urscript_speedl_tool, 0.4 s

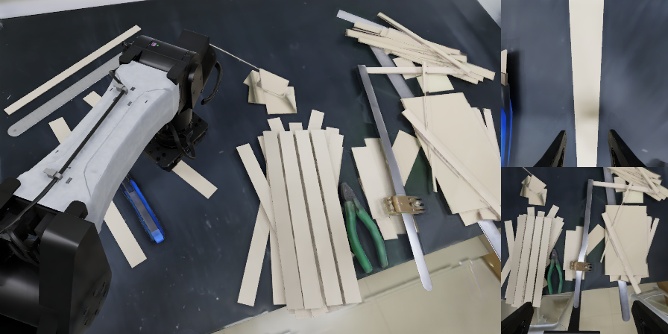R 369 295 215, -10 89 45, 98 0 22, 95. L -75 567 295, -7 100 6, 62 0 78, 42. Camera 599, 10 89 44, 99 -11 0

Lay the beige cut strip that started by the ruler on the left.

speedl(in_tool([0.000, 0.000, 0.000, 0.00, 0.00, 0.00]), a=5) # right
rq_move(0) # right
speedl(in_tool([0.000, 0.001, -0.001, 0.00, 0.00, 0.00]), a=5) # left
rq_move(138) # left
